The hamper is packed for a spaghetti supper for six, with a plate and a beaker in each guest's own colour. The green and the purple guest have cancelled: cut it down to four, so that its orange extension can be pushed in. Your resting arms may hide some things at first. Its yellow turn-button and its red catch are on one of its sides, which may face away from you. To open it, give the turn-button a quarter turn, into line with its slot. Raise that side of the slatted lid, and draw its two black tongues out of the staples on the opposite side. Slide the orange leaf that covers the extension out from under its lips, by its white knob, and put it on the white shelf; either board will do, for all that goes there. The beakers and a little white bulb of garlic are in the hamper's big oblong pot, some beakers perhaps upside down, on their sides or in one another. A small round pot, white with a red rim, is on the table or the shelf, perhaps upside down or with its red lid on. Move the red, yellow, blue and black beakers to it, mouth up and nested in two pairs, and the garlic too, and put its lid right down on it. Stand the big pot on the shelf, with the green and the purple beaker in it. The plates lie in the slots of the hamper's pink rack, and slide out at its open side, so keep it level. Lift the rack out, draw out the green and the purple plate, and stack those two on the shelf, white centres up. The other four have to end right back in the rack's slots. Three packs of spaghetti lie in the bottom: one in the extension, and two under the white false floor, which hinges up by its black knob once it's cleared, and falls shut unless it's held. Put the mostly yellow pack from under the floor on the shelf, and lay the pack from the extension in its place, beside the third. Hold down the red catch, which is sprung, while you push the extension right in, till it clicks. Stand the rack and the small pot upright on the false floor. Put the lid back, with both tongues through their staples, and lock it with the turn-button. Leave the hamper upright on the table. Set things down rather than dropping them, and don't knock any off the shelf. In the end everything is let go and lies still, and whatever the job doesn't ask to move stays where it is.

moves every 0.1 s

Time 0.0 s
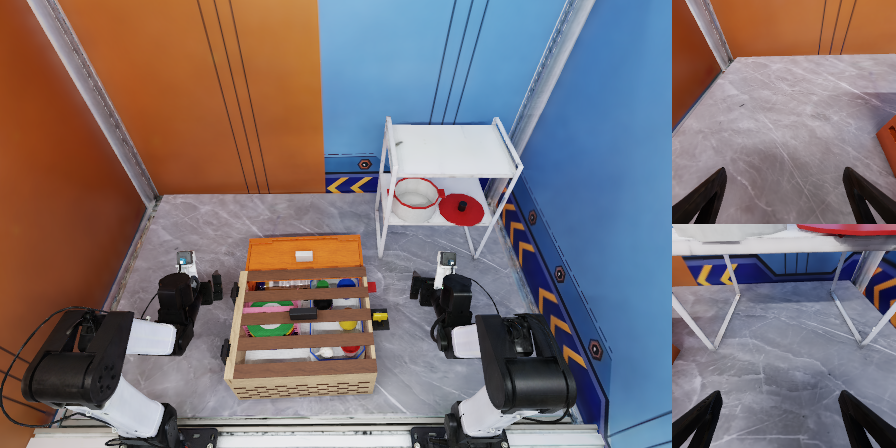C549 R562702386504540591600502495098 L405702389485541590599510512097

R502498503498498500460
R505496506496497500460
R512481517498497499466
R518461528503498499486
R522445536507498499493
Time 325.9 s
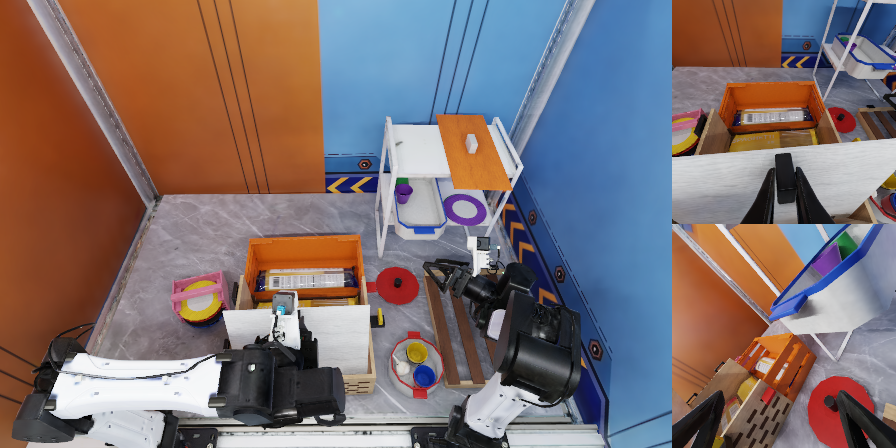C549 R555680380424505565551566555094 L479657333509544590600496492016

R475504484503482485500 L492495483509499499500
R475501482503481485500 L493496485508499499500
R473500477503480486500 L493496486507499499500
R473500475502479485500 L494497487505499499500
R473498474502479483500 L494498488504499499500
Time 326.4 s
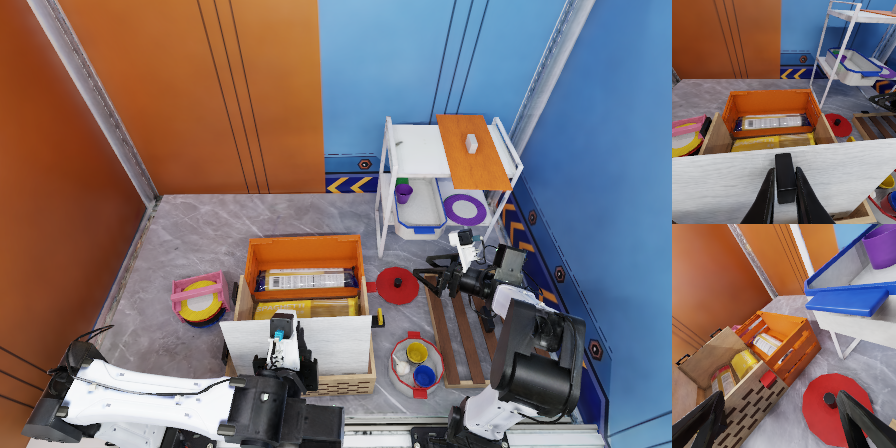C549 R548680378416518551552549570094 L479656327509533594600497491016

R473497475502478483500 L497500489502500498500
R474500476501478482500 L500501489
R475504475499479483500 L500502492
R477504474498480484500 L499502494498500497500
R479502475498481484500 L499502495498501497500
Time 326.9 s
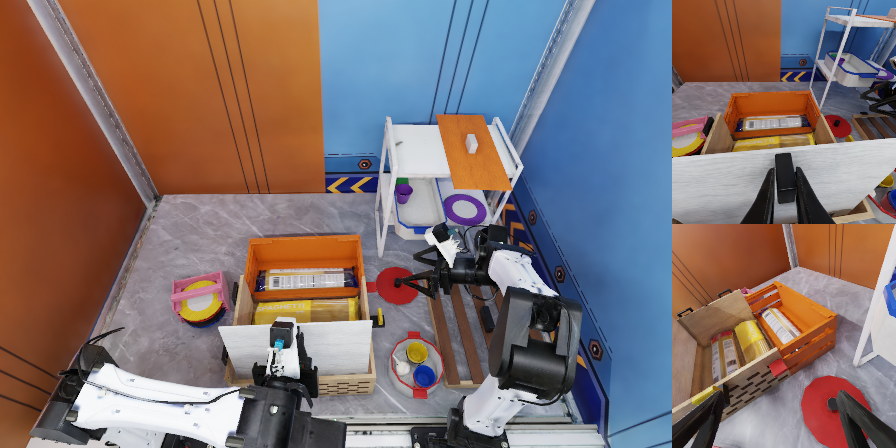C549 R540678374412536530540526588094 L479655325509531595600498491016

R480499478499481484500 L500502496498501497500
R481498478499482484500 L499502496498501497500
R481499478498482484500 L499502496498501497500
R482499478498483484500 L499502496
R483499479498483484500 L499502497
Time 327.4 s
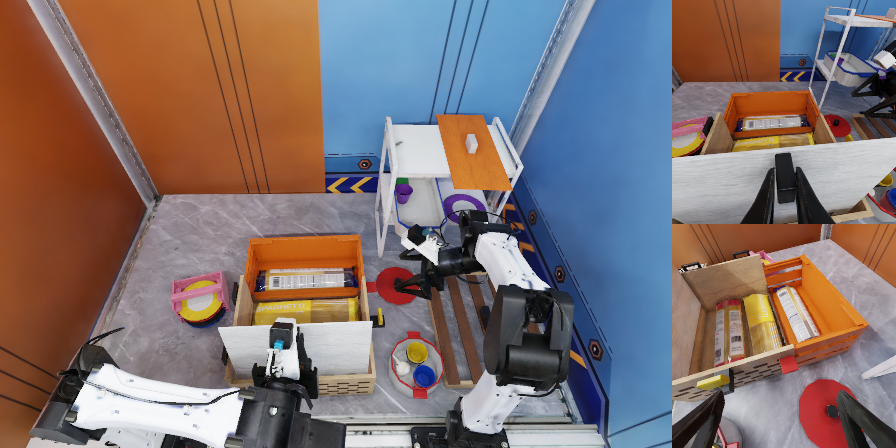C549 R533677371417554514522510597094 L479655324510531595600498491016

R484498480497485485500 L499502497
R485498481497486486500 L499502499
R487498482496488487500 L499502500
R488498483495489488500 L499502500
R492499485494493492500 L499502500
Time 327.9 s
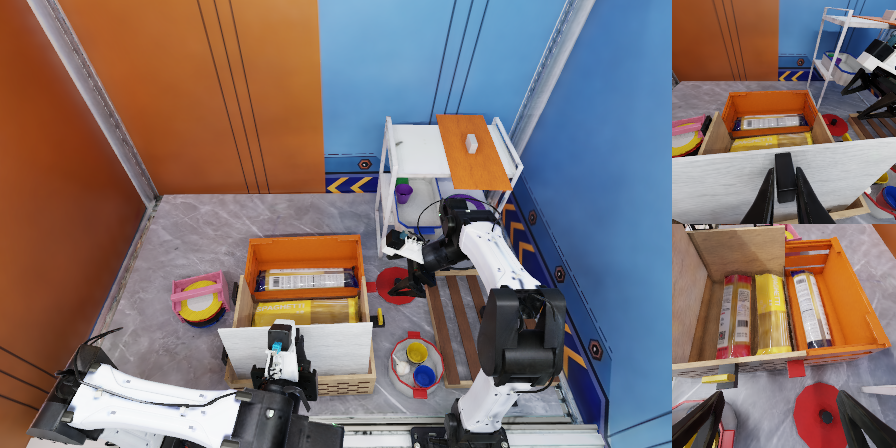C549 R527677369425566504506500600094 L479655324511531595599496490016

R493498486494494493500 L499502500
R494498486495495493500 L499502500
R493497487495496494500 L499502500
R492495488495496496500 L499502500
R493494489495497498500 L499502500
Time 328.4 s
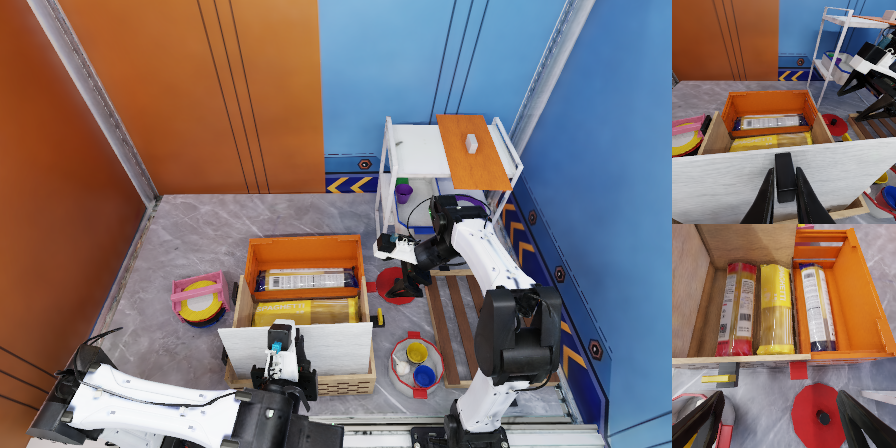C549 R525677369430571502500498600094 L479655324511531594599496490016

R492491490495497499500 L499502500
R493493490494498499500 L499502500
R495495489494499500500
R496496488493499500500
R497497488493500500500
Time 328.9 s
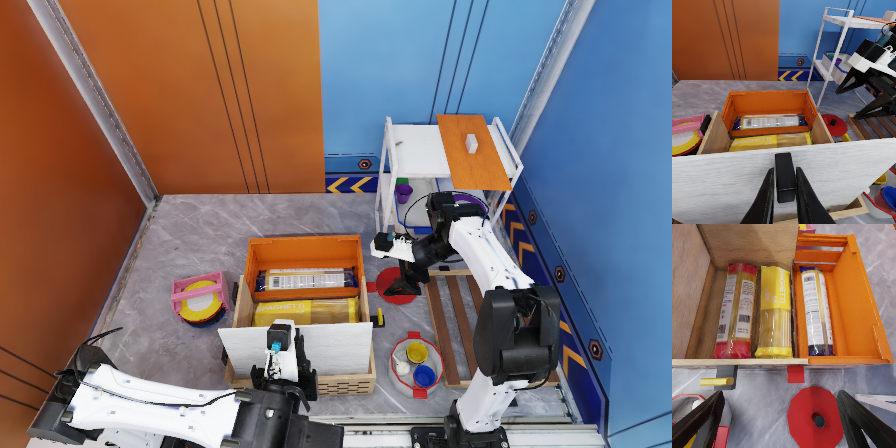C549 R524676369430572501498496600094 L479655324511531594599495490016

R497496488493500500500
R497497488493500500500
R497496489493500500500
R498497491494500500500
R499497494496501500500
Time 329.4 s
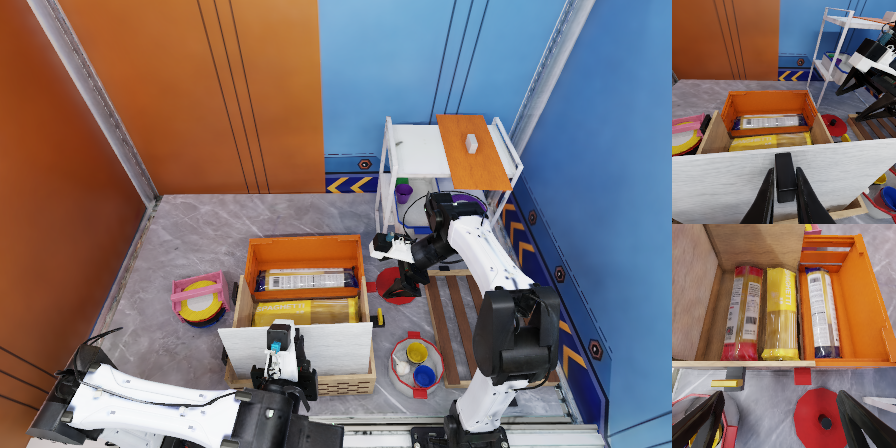C549 R523675367430572498497500600094 L479655324511531594599495490017

R500499497497501500500
hold
hold
hold
hold
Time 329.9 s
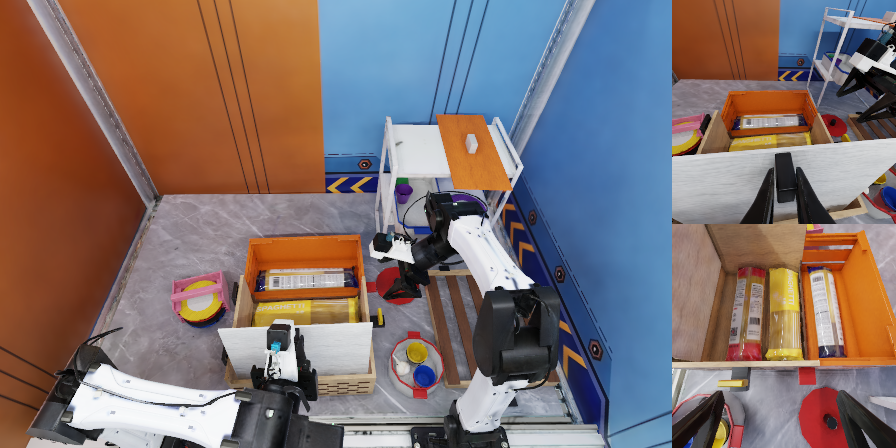C549 R523675366430572497498502600094 L479655324511531594599495490017

hold
R488503509504502501500
R476505517507504503500
R464510516508504503500
R459514512507504503500
R461512510507504503500
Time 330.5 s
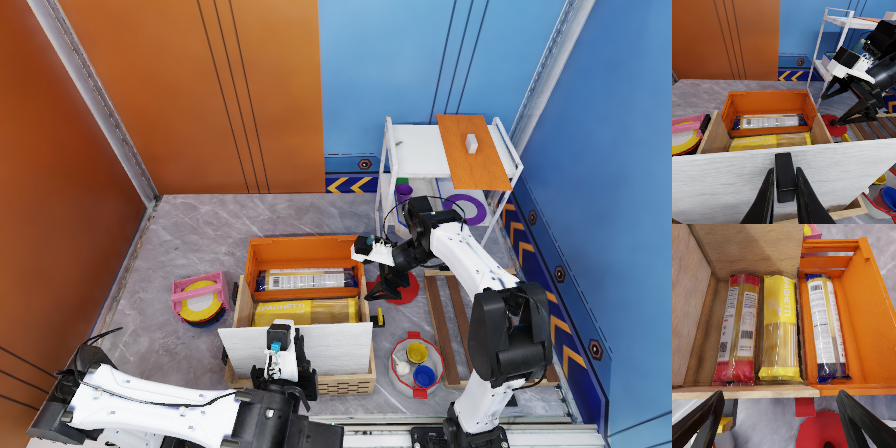C549 R512680367429571498498501600094 L479655324511531594599495490017

R462510509509504503500
R463510509509504503500
R469508508509504503500
R469510508509503503500
R469513507509503503500
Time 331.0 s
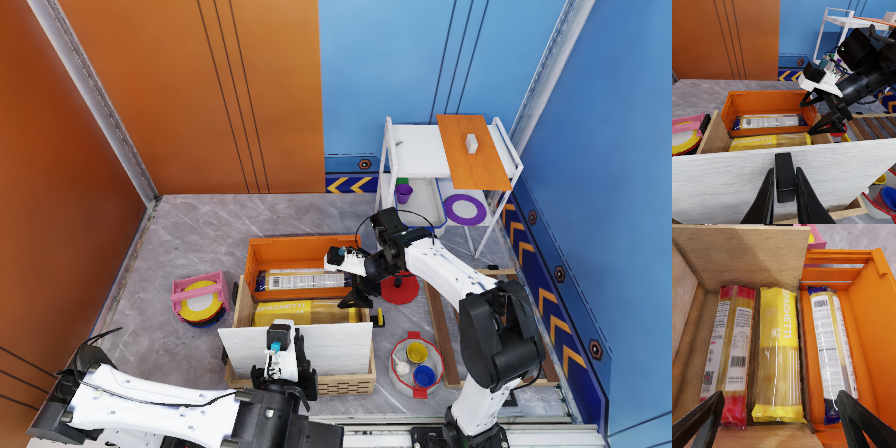C549 R497686367428569500499498600094 L479655324511531594599494490017

R477510507508503502500
R477513507507502503500
R477515508506502503500
R476520506505501503500
R475522503505501502500
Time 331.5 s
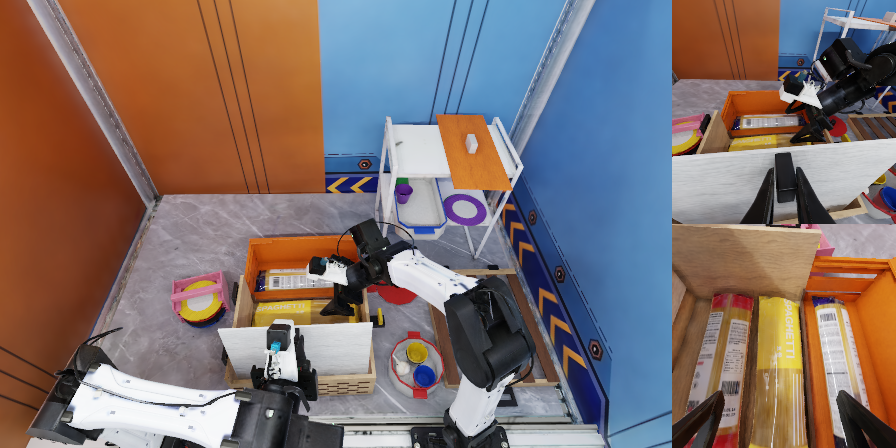C549 R487692365427568501498496600094 L479655324511531594599494490017

R478518505505501502500
R481515507506502503500
R483514509507501503500
R486514508507501503500
R487513507506501502500
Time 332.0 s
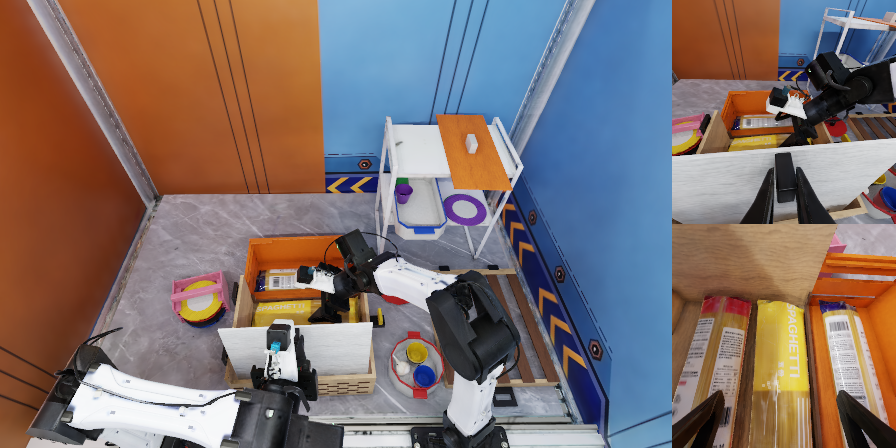C549 R480699365426567501497495600094 L479655324511531594599494490017

R489511506506501502500
R490510506506501502500
R491510506506501502500
R494507506505501502500
R495507505505501501500
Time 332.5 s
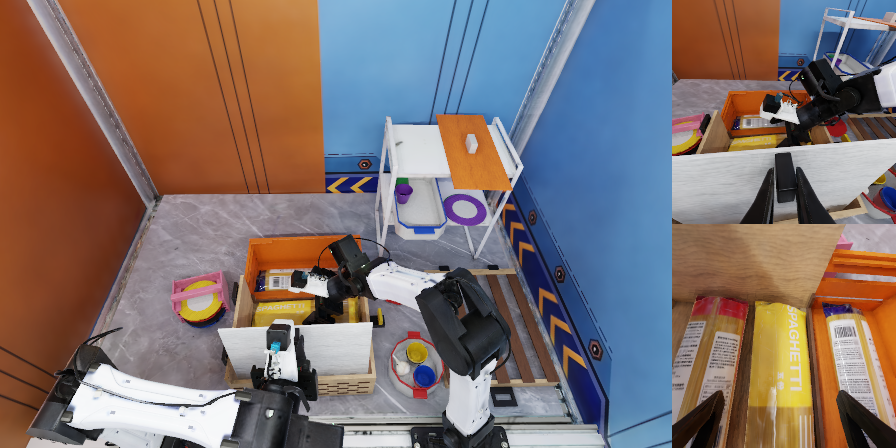C549 R477702365425567502496493600094 L479655324511531594599494490017

R495507504504502501500
R496506504504501501500
R497508502503501501500
R499509501503501500500
R499509500502501500500
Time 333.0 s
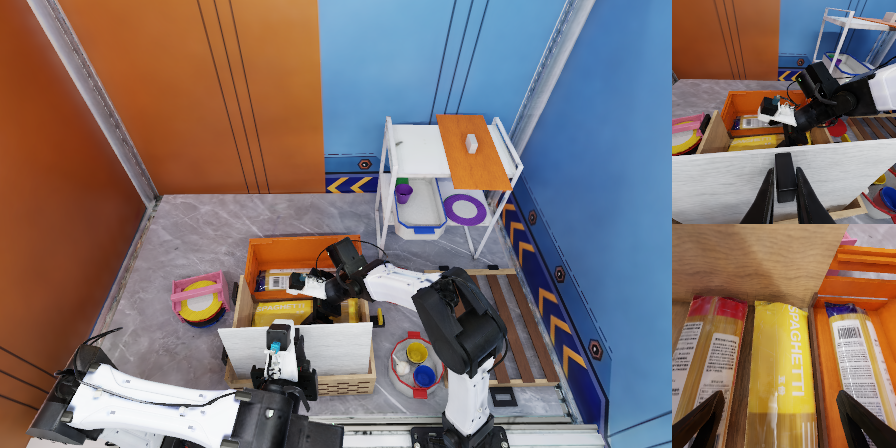C549 R476703364426567502496493600094 L479655324511531594599494490017

R499507501
R500505503503501500500
R500504504504501501500
R500503504504501501500
R500503504504501501500
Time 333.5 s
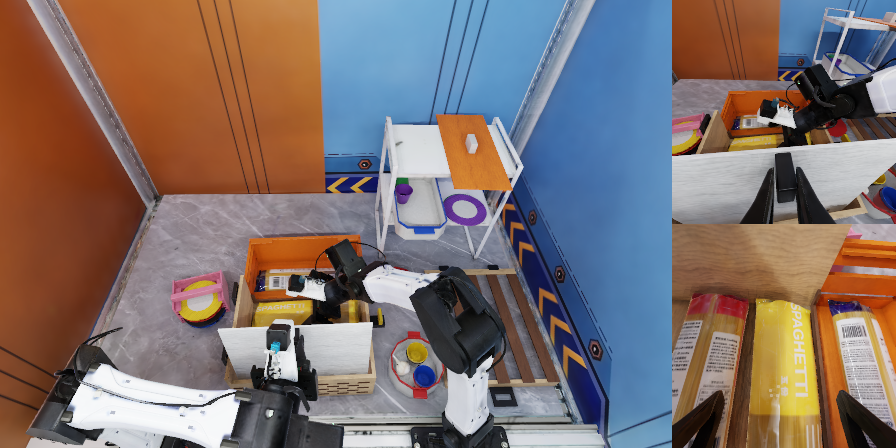C549 R476705364426567501496494600094 L479655324511531594599494490017

R500502503503501501500
R499500503
R499499502
hold
hold
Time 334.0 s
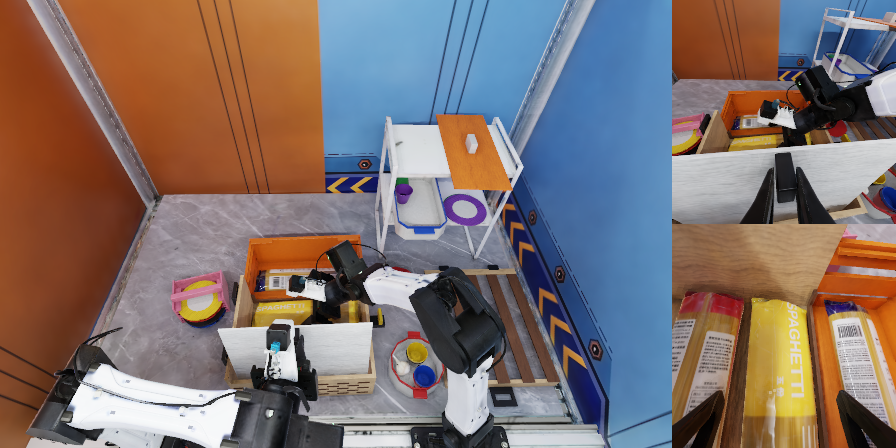C549 R476705365426567504497491600094 L479655324511531594599494490017

hold
hold
R502508496494499496494
R504516493489499492494
R500520498489499492500
R495517504492499494500
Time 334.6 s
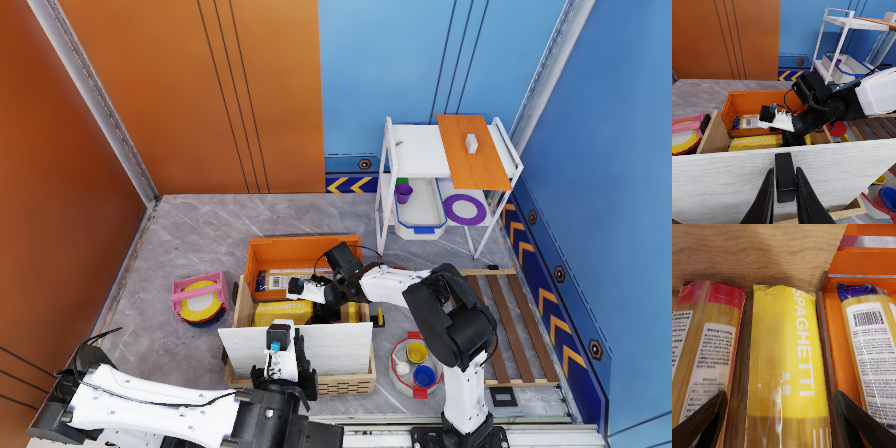C549 R476710364429570499497498600089 L479655324511531594599494490017

R493512508497499498500
R492509510501499500500
R496509505500499500500
R498509502500499499500
R498504502
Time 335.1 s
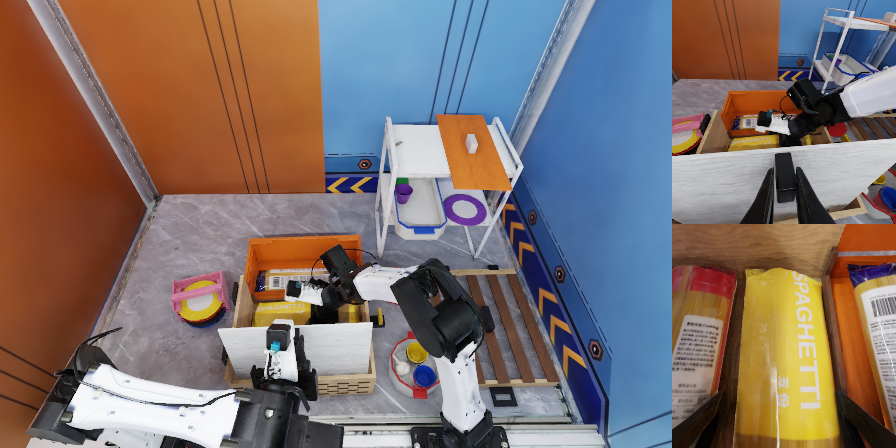C549 R475716364431572495497503600089 L479655324511531594599494490017

R499501503
R499500501501499501494
R498499499502500501494
R499500495501500501500
R501501490500499500500
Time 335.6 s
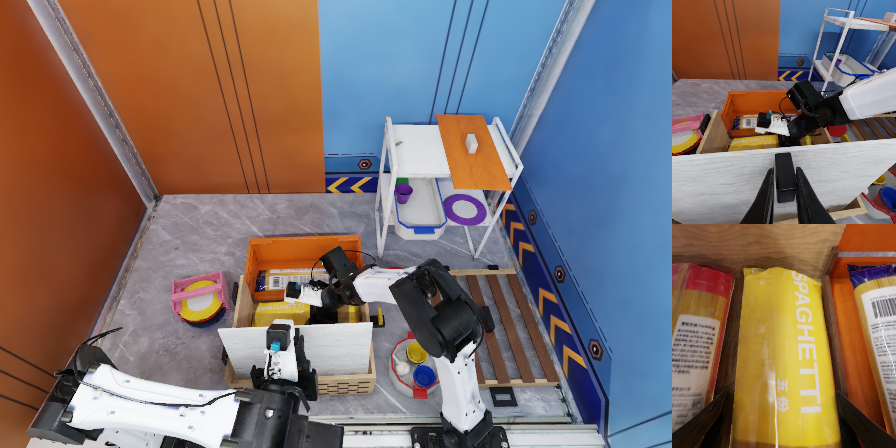C549 R475717365430572497497501600083 L479655324511531594599494490017

R501499490
R501498490
R501498490497499499500
R501499491497499499500
R501501492
R501503493
R501505493
R501507493497499499500
R501509493497499499500
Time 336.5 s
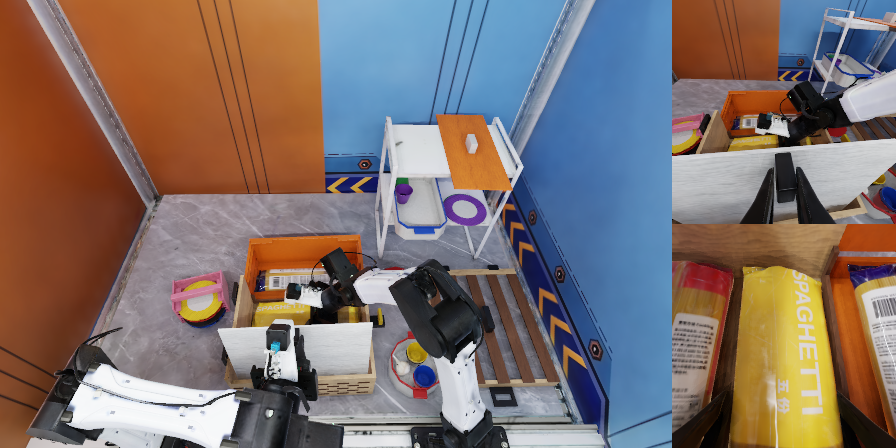C549 R475718365430571498497500600083 L479655324511531594599494490017

R501509493497499499500
R502509493497499498500
R502508493497499498500
R502508493497499498500
R502508493497499498500
R502508493497499498500
R502508494497499498500
R502508494497499498500
R502508494497499498500
R502508494497499498500
R502507494497499498500
R502507494497499498500
R502507494497499498500
R502507495497499498500
R502507495497499498500
R503506495497500498500
R503506495497500498500
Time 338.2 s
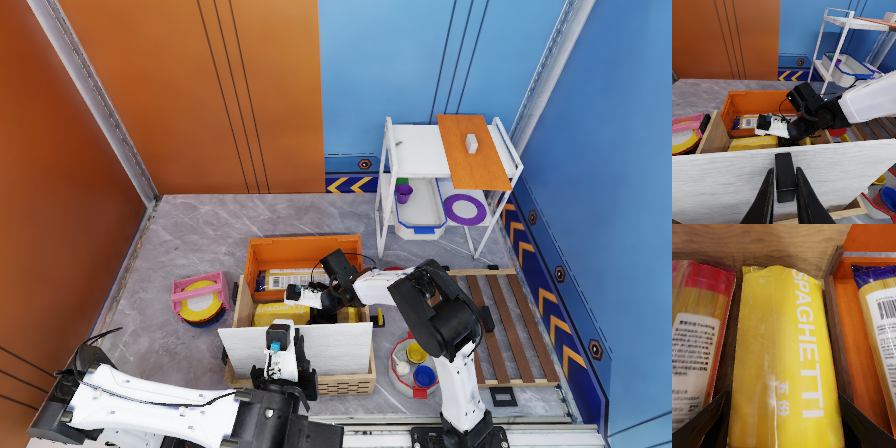C549 R474718364430571497496500600083 L479655324511531594599494490017

R503506496497500498500
R503506496497500498500
R503505496498500498500
R503505497
R503504497
R503504497
R503504498
R503503498
R503503498
R503503499
R503503499
R503503499
R503503499
R503503499
R503502499
R503502499
R503503499
R503503499498501499460
R503502499499501499460
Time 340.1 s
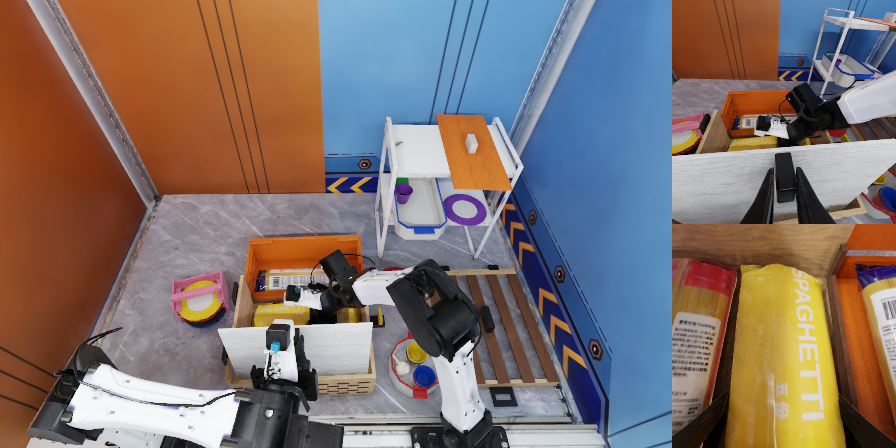C549 R474719364430571497495500600078 L479655324511531594599494490017

R503502498498501499460
R503502498498501499460
R503502498498501499460
R503502498499501499460
R503502498
R503502498
R503502498
R503502499
R503502498
R503502498
R503502498
R503502498
R503502498
R503502498
R503502498
R503502499
R503502498
R501492497498500499490
R500481497498500500490
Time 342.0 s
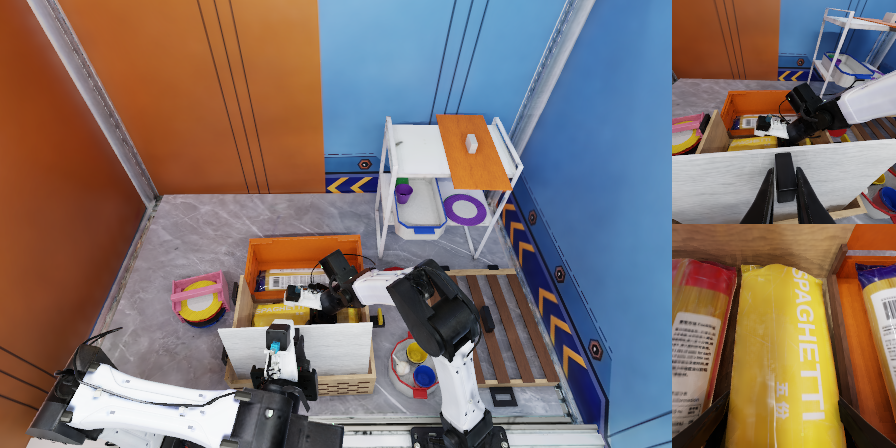C549 R474719364430571496495500600077 L479655324511531594599494490017

R497469498499499502490
R494458500500499504490
R494445499501499506490
R492433500502498508490
R490420503504498511490
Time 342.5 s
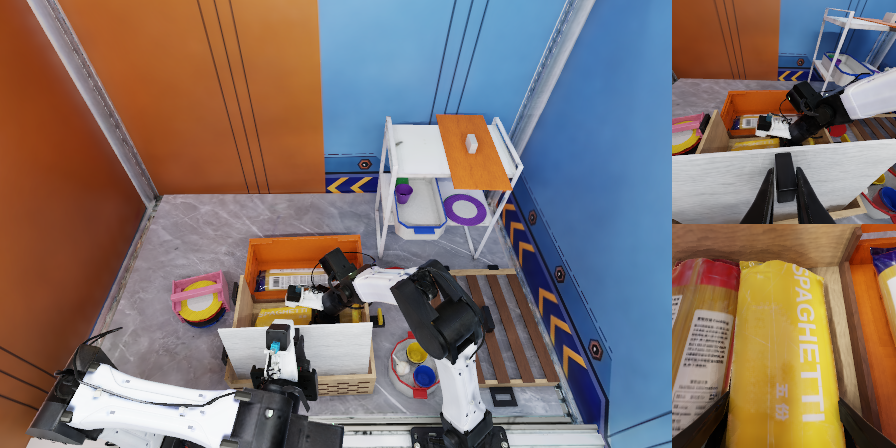C549 R477717360435575490497510599077 L479655324511531594599494490017

R486423507507498513490
R482427513511497516490
R478432518514497518490
R477434520515497518490
R477434521515497518490
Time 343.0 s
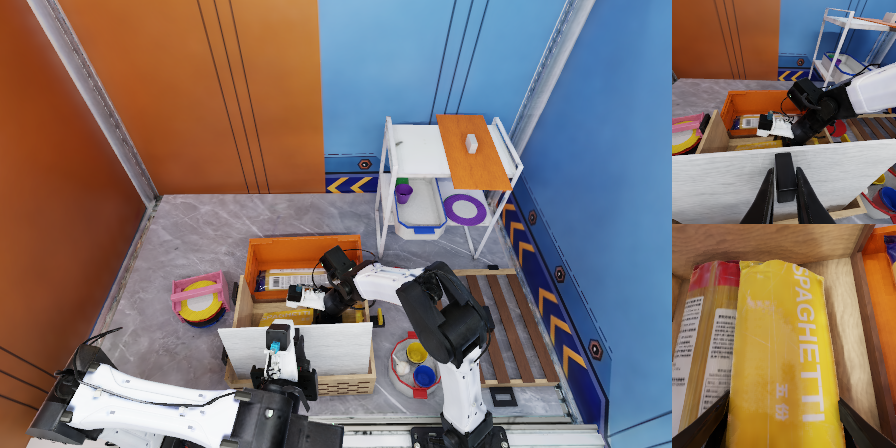C549 R479715357437577486498516599077 L479655324511531594599494490017

R477434521515497519490
R477422520515497520490
R479429518514497519490
R483430512511497516490
R490437507507498513490
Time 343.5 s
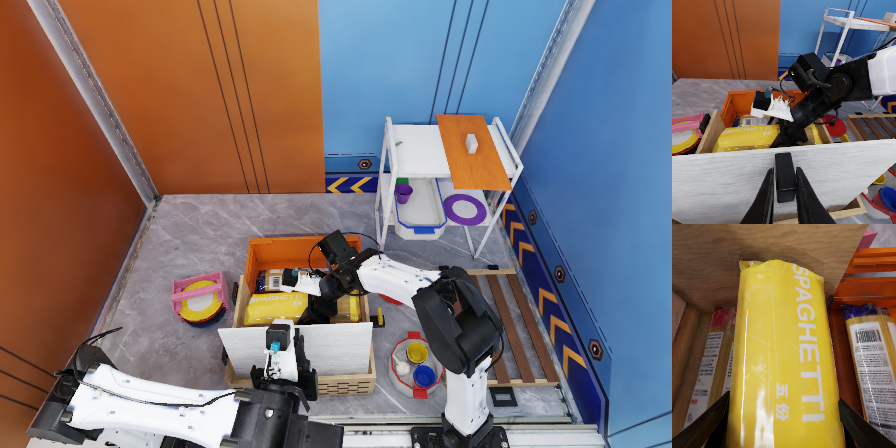C549 R474698360430571491495507600077 L479655324511531594599494490017

R494438505505498511490
R495433505506499511490
R495428507507500512490
R496426508508501513490
R505426516509509512490
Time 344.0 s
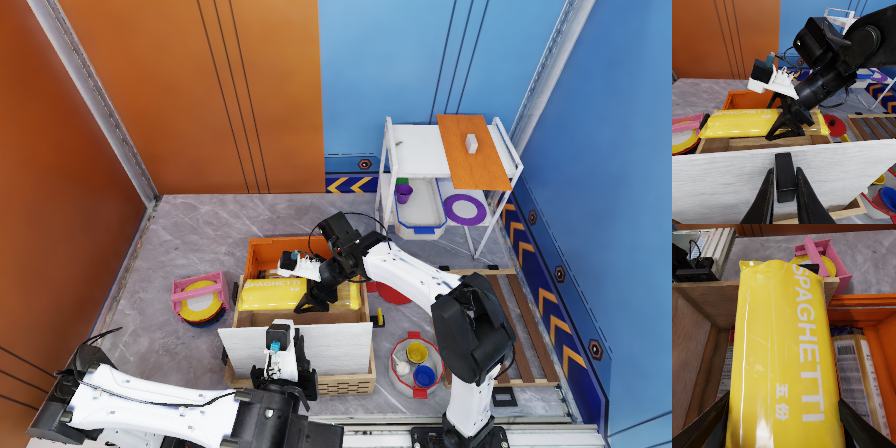C549 R474682361427568493496506600076 L479655324511531594599494490017

R513427523510516511490
R523431525510522510490
R529434527511525509490
R533440525511526507490
R536447522509527505490
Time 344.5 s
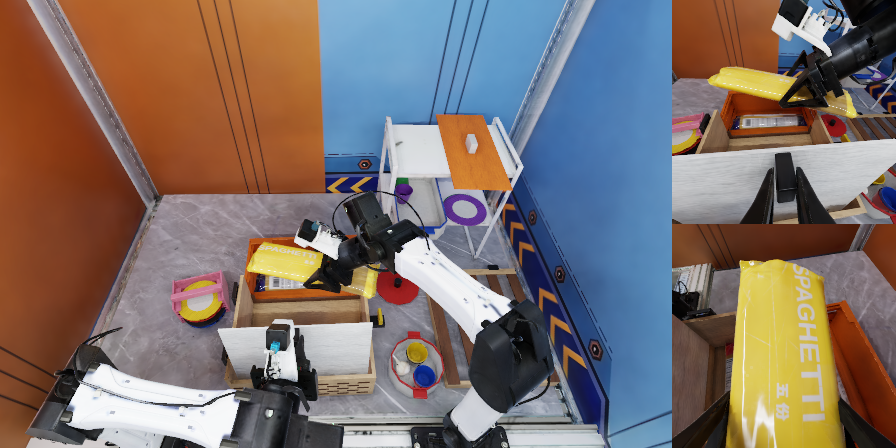C549 R484662365423563513520503598076 L479655324511531594599494490017

R537455520507527504490
R538459520506528503490
R539458522508528503490
R539454523509529503490
R539449525511529504490
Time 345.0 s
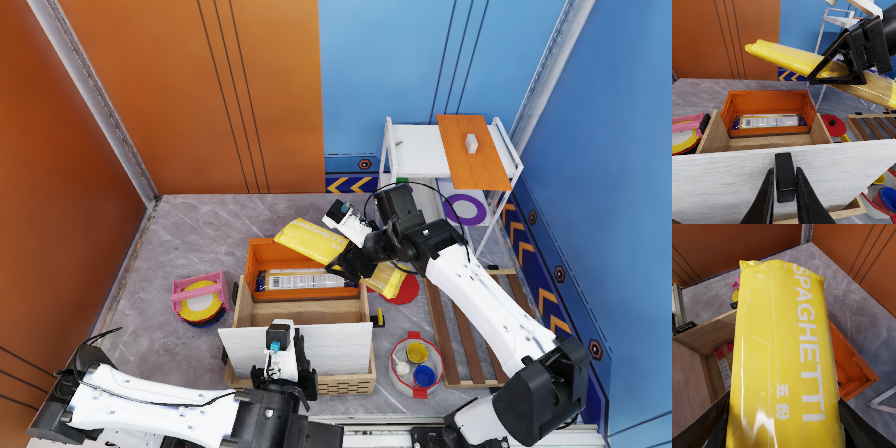C549 R499653367432565533548506587076 L479655324511531594599494490017

R539443526513529504490
R539436528516529505490
R540433528517529505490
R541432527517529505490
R542433527517530505490
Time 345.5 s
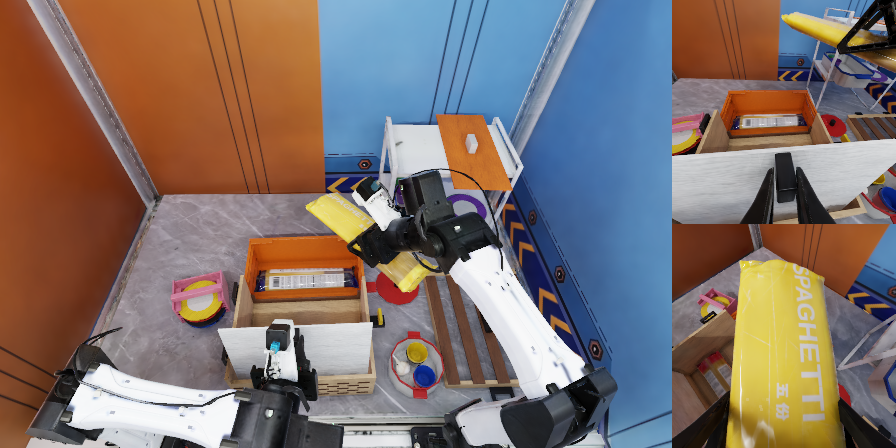C549 R512641371446566552572505569076 L479655324511531594599494490017

R543436527518530504490
R544438526518530504490
R545439525518530504490
R546439525519531504490
R544440525520530504490
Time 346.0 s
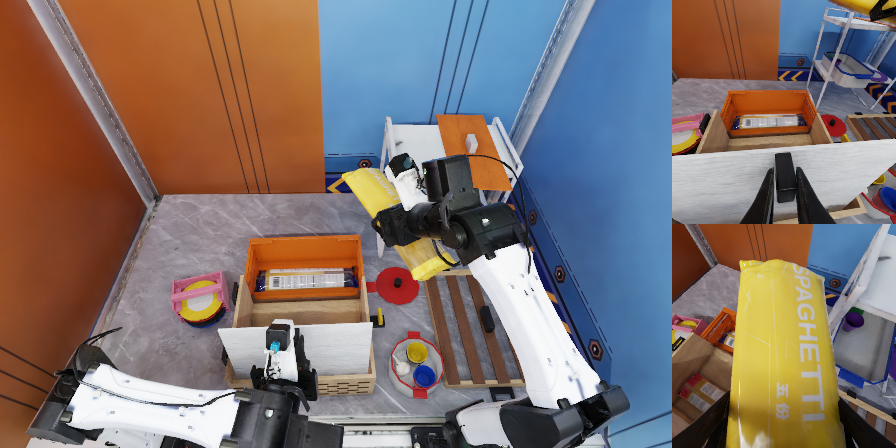C549 R526631375464564567589503545076 L479655324511531594599494490017

R542442526520529504490
R540445526521527504490
R538446527521525504490
R534451527520524503490
R532452526520522503490
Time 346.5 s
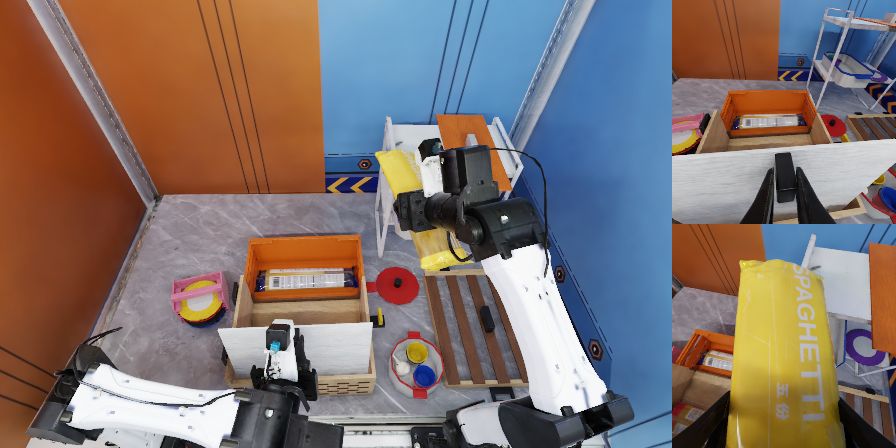C549 R536624377480561577597502523076 L479655324511531594599494490017

R529459525518520502490
R529465524516519501490
R528470523514518499490
R525471523514517499490
R521469521515514499490
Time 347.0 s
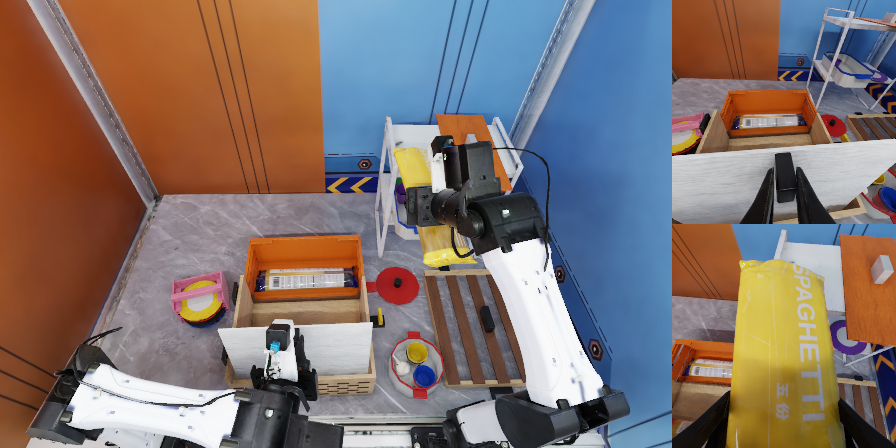C549 R542625379490564576599502511076 L479655324511531594599494490017

R519469521515513499490
R519468520515512499490
R518468521515512499490
R517470521515511499490
R516473521514510499490
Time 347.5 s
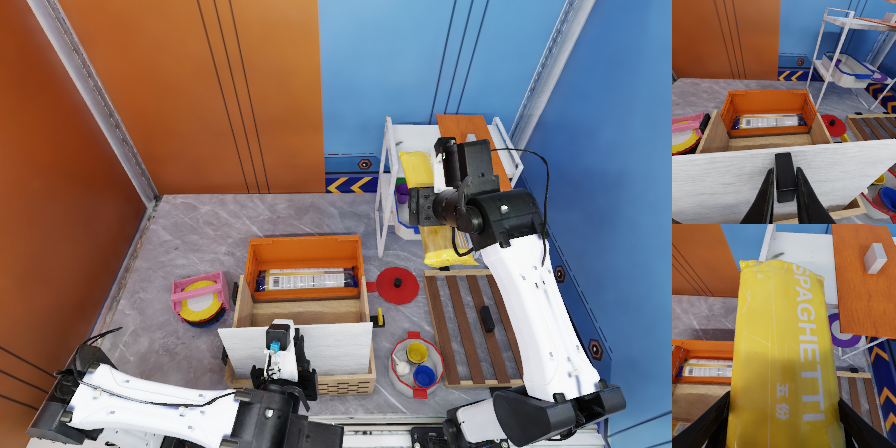C549 R544627379494567574600501507076 L479655324511531594599494490017

R515472521515509499490
R514470521515509499490
R512468521516508499490
R512467521517508499490
R512466521517508499490
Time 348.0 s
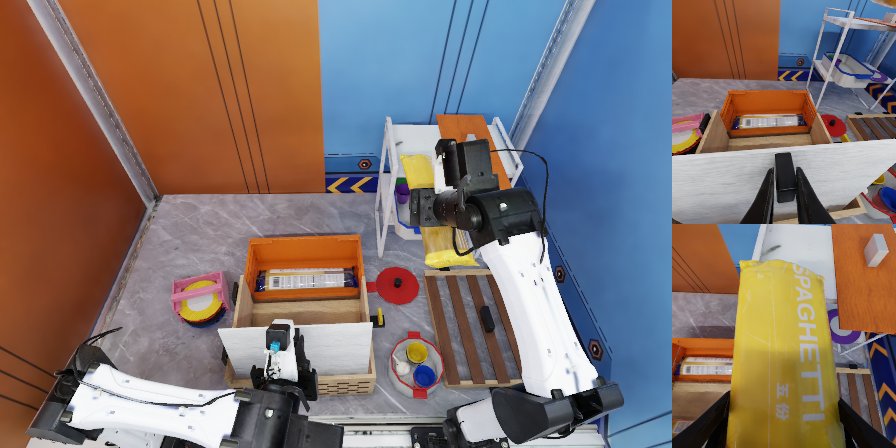C549 R545628379495568573600501505076 L479655324511531594599494490017

R512466521518508499490
R511466521517508499490
R508470520516506500490
R504472518515504501490
R501477516513502501490
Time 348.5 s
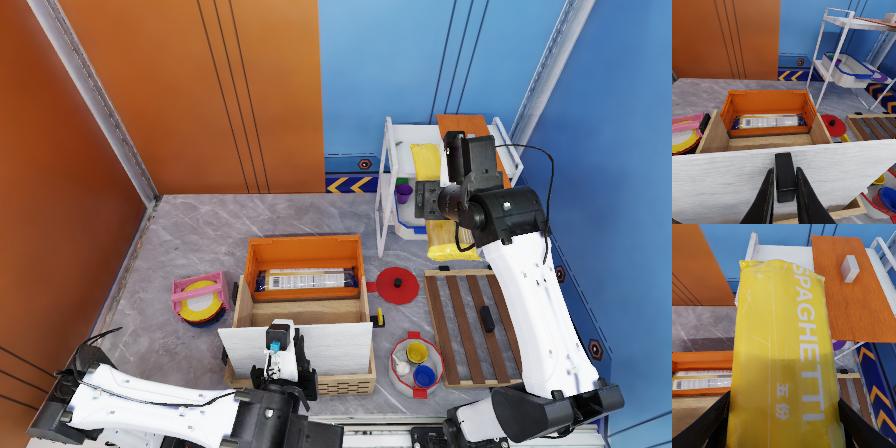C549 R548624381501564577600499500076 L479655324511531594599494490017

R499482513510501501490
R497486510508500501490
R497489507506500501490
R497492505504499501490
R498496503
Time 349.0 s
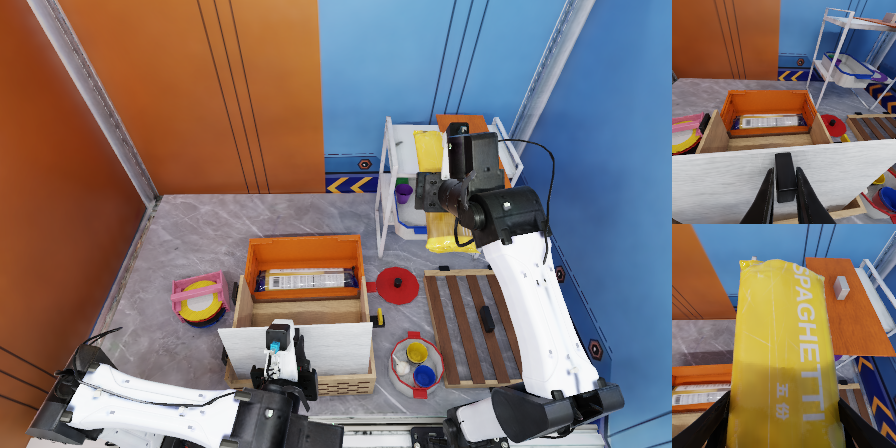C549 R548620384502557582600499498076 L479655324511531594599494490017

R498498501
R498500500
hold
hold
R497497513503498501490
R496493527506498501490
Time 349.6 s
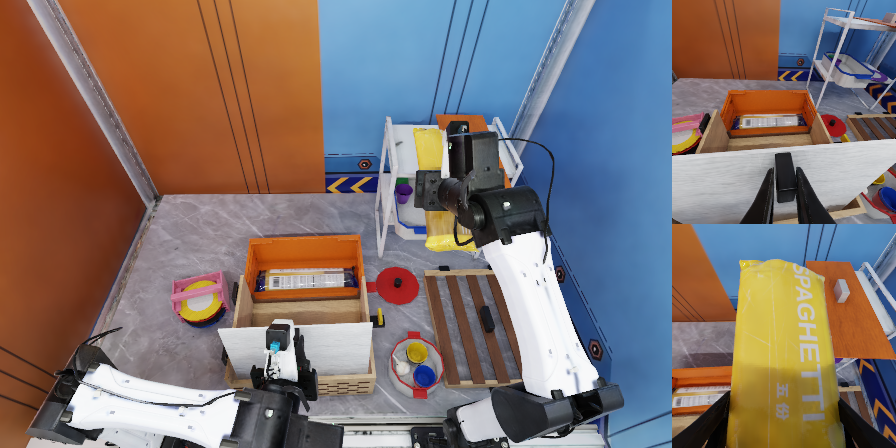C549 R548619385502556583600500498076 L479655324511531594599494490017

R496494540506498501490
R499496546505498500490
R500498546505499500490
R501498543505499499490
R500499539504498499490
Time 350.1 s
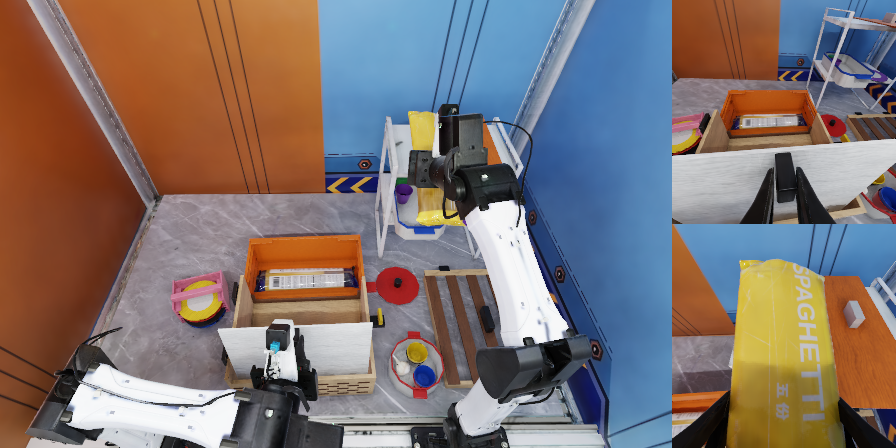C549 R548621403502553585600501497076 L479655324511531594599494490017

R501500538503498499490
R501502533
R501503529501498499490
R501504525
R501503525
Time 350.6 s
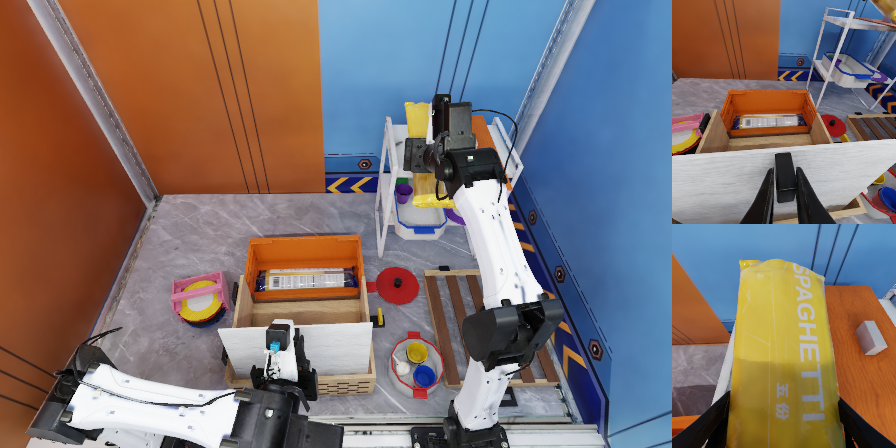C549 R548625417502553585600501497076 L479655324511531594599494490017

R501504522
R501503522
R500503519500499499490
R501502517
R501508509497499499490
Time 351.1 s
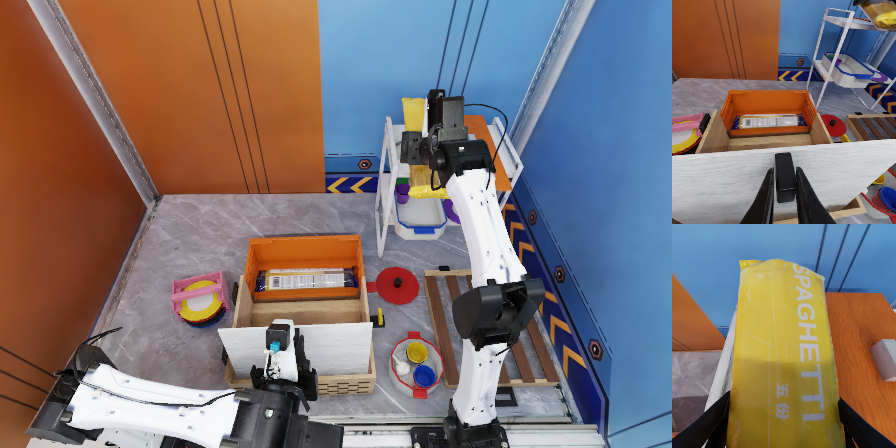C549 R548627426502552585600501497076 L479655324511531594599494490017

R502513501494498499490
R503516496492499499490
R503517494491499499490
R502516493491499499490
R501513493492498499490
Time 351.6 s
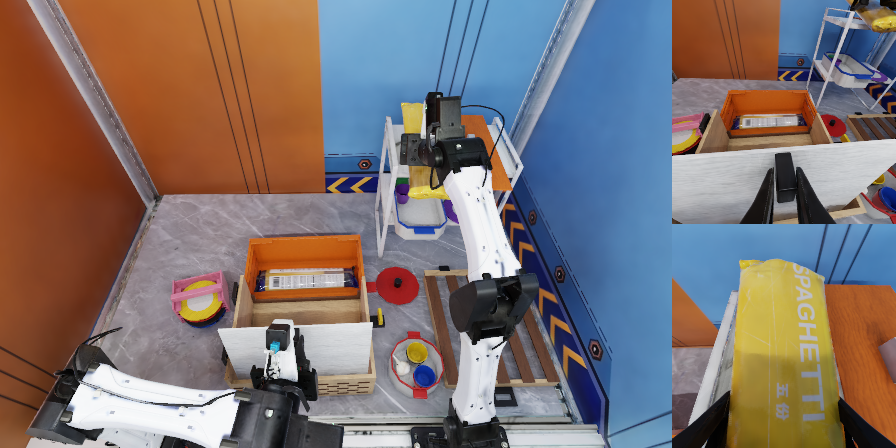C549 R549631427502556583600500497076 L479655324511531594599494490017

R501513493492498499490
R501513494493499499490
R501511496494499499490
R502509499496499500490
R501507498496499500490
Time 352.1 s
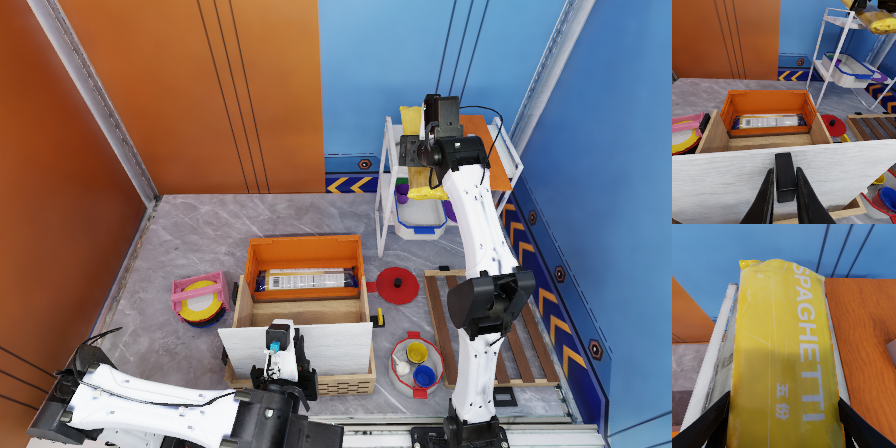C549 R549633428502559581600500497076 L479655324511531594599494490017

R502506497496499500490
R501504496497499500490
R502506494496499499490
R502507494496499499490
R502506494496499499490
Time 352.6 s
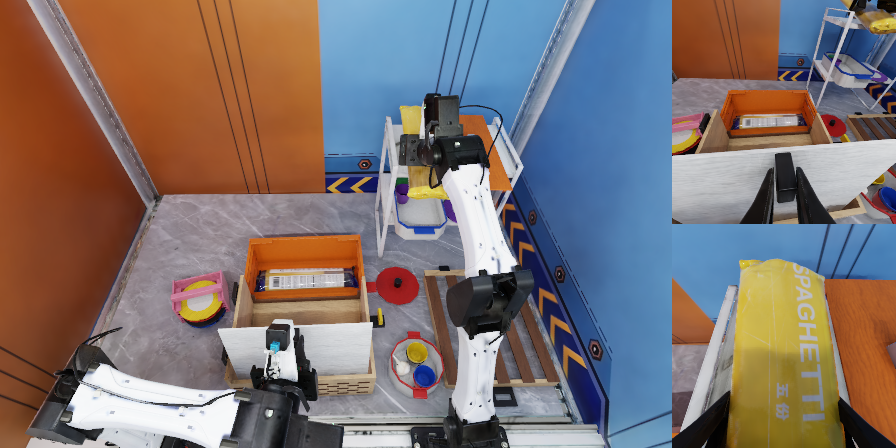C549 R549633428502559581600500497076 L479655324511531594599494490017

R501506494496499499490
R501505495497499499490
R501504496
R501504496
R501504496
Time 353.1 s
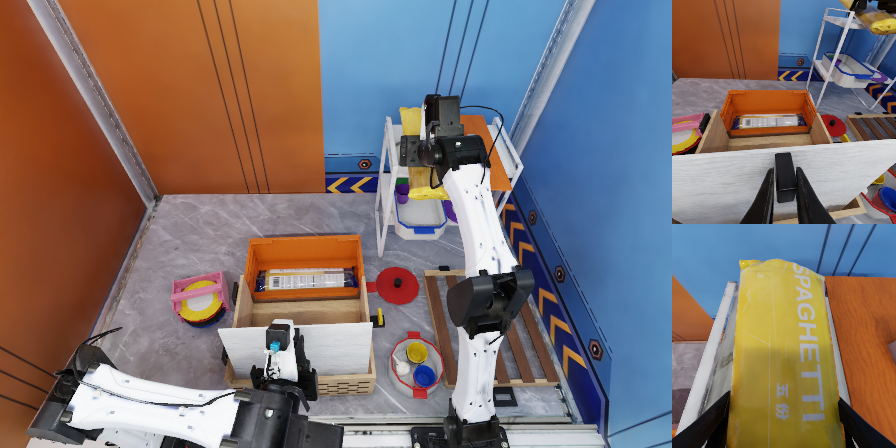C549 R549633428501559581600500498076 L479655324511531594599494490017

R501503496
R501504496
R501504496
R501503496
R501503496
R500503497
R500502498
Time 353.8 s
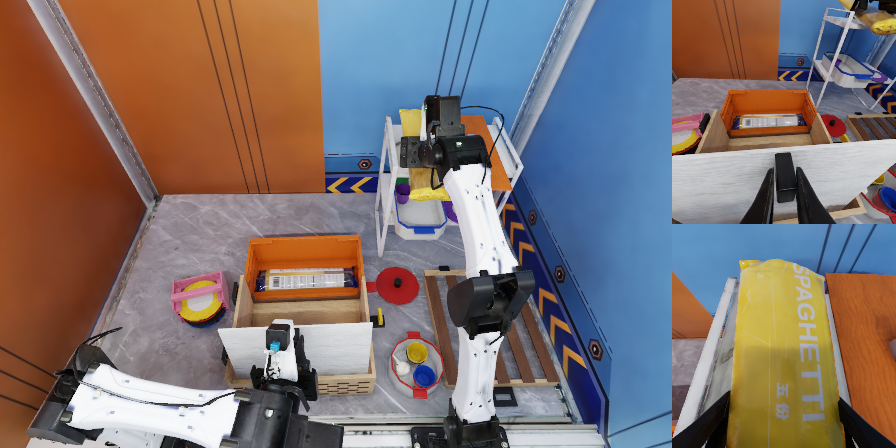C549 R549634427501560580600500499076 L479655324511531594599494490017

R500502499
hold
hold
hold
hold
hold
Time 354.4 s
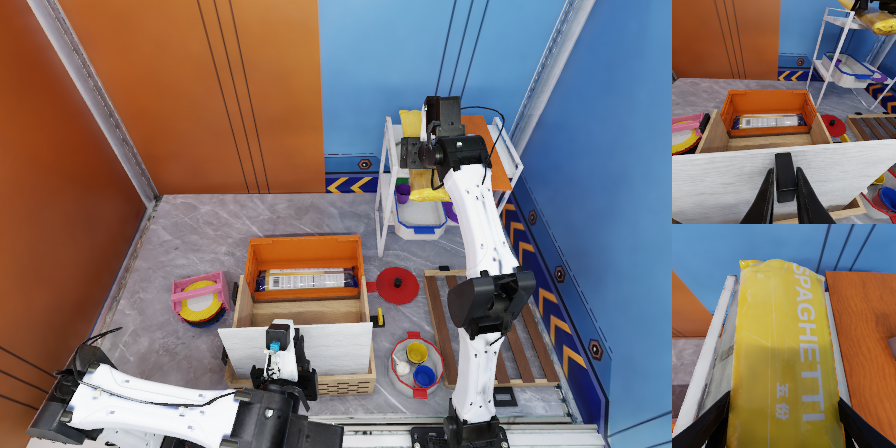C549 R549634427501561579600500499076 L479655324511531594599494490017

R500501501500500501515
R500501502500500501515
R500501502500500501513
R500503501
R499504501
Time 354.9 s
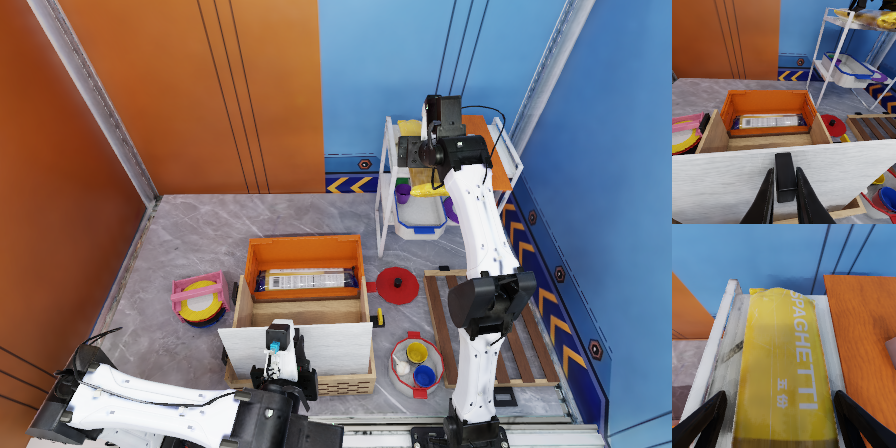C549 R549633427501560580600500499090 L479655324511531594599494490017

R499504501
R499495495500500500500
R500485490502500500500
R499475483505500501500
R499465477507499501500
R487467473506491500500
R475476474504483499500
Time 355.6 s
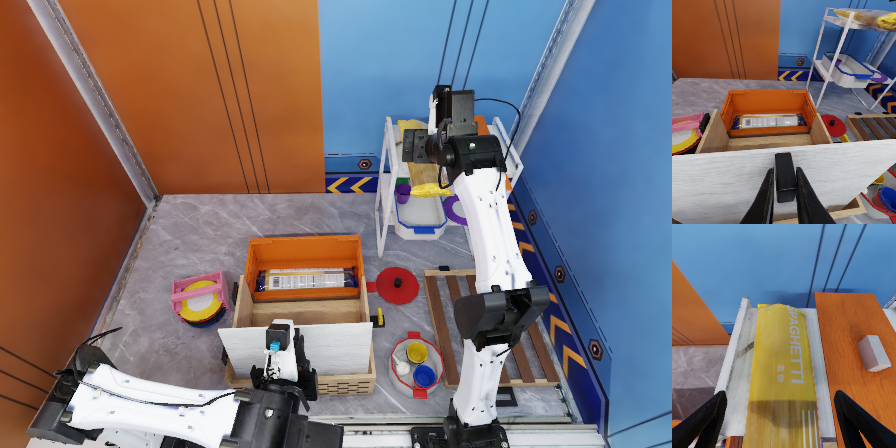C549 R549621420499553585600501501090 L479655324511531594599493490017

R468493478500478497500
R464505481497477496500
R462511482495476496500
R462514479493476496500
R464514475493477496500
